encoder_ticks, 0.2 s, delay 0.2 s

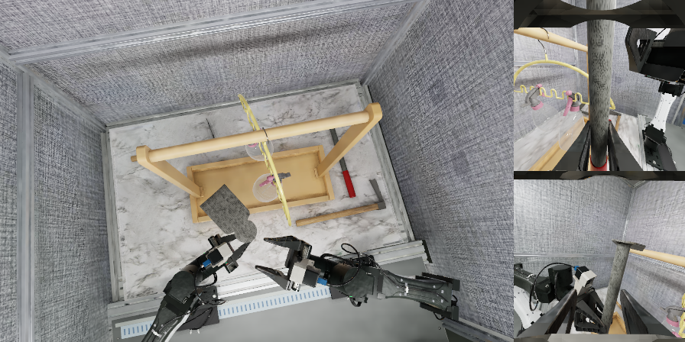R joints 68 57 68 2 5 -9, 141 9 510, 44 87 22, 87 -47 13, 59. L joints -42 48 43 15 24 -5, 189 39 404, 40 -90 16, -92 -40 1, 22. Camera 179 16 1168, 22 -4 -97, -18 -98 0
2818,2694,2823,2070,2100,1948,59,1570,2597,2542,2217,2319,1990,22

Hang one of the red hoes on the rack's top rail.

2818,2694,2823,2070,2100,1948,60,1566,2576,2551,2285,2321,1991,0
